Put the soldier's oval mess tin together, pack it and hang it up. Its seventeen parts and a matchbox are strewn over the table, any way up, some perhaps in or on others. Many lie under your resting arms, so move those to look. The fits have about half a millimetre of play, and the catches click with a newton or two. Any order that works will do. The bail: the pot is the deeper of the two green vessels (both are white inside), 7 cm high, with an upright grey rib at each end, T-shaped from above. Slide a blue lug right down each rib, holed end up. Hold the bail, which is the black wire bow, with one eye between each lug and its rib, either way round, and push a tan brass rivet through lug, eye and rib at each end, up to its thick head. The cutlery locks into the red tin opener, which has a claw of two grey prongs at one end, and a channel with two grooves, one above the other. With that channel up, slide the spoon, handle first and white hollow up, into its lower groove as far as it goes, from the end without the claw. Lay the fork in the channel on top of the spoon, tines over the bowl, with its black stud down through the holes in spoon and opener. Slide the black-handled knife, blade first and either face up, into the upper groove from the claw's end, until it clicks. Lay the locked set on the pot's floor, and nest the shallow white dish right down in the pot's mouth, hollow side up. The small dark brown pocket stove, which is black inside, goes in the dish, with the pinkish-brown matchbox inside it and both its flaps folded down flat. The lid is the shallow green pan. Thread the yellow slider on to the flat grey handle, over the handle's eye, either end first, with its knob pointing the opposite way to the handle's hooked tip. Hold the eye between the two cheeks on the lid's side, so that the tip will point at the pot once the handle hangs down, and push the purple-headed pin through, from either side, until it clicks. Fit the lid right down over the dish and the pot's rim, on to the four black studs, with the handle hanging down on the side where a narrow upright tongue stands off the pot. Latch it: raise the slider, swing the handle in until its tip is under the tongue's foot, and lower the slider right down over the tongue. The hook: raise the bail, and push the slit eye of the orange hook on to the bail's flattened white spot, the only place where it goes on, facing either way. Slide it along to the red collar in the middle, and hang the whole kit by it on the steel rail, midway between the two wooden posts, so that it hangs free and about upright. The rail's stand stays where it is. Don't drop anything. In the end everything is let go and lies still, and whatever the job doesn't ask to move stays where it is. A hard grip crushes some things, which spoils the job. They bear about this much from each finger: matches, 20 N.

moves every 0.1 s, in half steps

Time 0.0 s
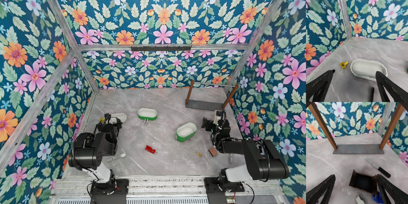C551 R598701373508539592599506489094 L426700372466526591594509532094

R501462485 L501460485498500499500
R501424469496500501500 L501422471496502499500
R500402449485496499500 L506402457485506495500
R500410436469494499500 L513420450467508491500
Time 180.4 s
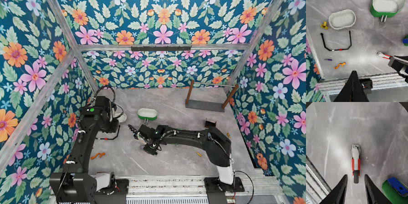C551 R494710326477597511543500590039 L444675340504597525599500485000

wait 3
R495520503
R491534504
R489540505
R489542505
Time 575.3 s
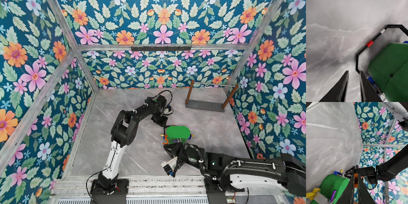C551 R515679317423538552474408528008 L519717369535593495569470434025

L516522498
L518516496
L518516496
L517516494
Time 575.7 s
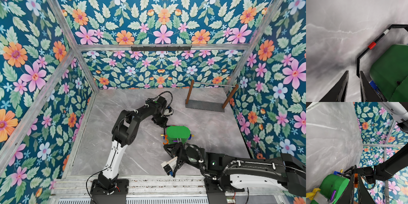C551 R515679317423538552474408528008 L520719369536593495568470433025

L517518494
L517516492
L513512493
L510508491
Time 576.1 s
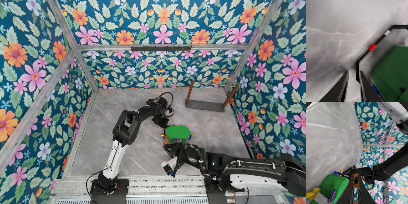C551 R515679317423538552474408528008 L521721369537593496568470433025

L508506492
L508506492
L508506492
L506504492
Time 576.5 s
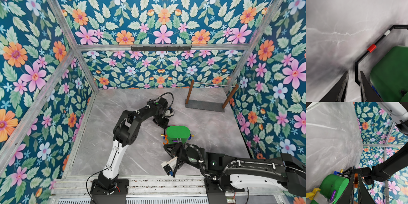C551 R515679317423538552474408528008 L522722368536593495568470433025

L503502495
hold
hold
hold
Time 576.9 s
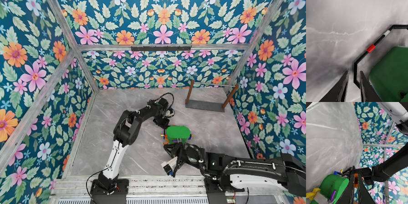C551 R515679317423538552474408528008 L522722368536593495568470433025

L498500500500500502476
L498500500500500502476
L494502501501498504491
L491502504501500504492
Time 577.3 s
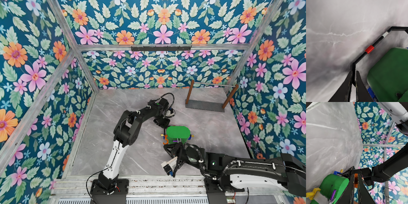C551 R515679317423538552474408528008 L523722368537593495569469434009

L490500502501502504492
L492500502500502502492
L496500501
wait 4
L498500500500502502516
L498500500500502502516
L498500500500500500513
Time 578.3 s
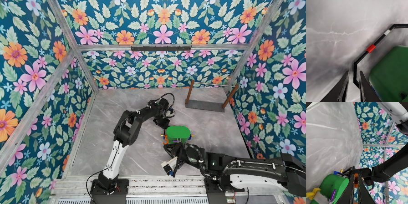C551 R515679317423538552474408528008 L522722368535594495568471432023

L504498499
L504498499
L506498499
L504498499
L504498499
L504498499
